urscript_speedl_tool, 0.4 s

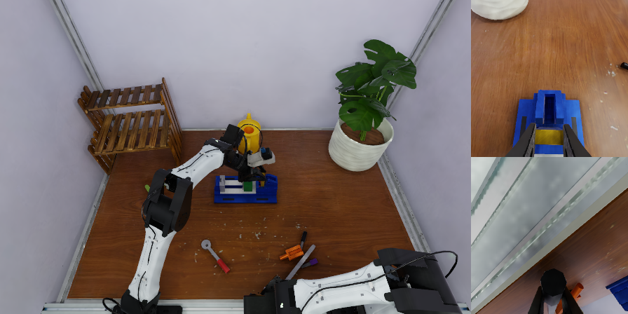R 120 853 177, 6 91 41, -70 -25 67, 19. L 89 782 542, 77 63 -2, -2 -1 -100, 28. Camera 882, -1 78 63, 100 1 0

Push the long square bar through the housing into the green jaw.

speedl(in_tool([-0.002, 0.003, -0.004, 0.00, 0.00, 0.00]), a=5) # right
rq_move(255) # right
speedl(in_tool([0.000, 0.000, 0.000, 0.00, 0.00, 0.00]), a=5) # left
rq_move(186) # left
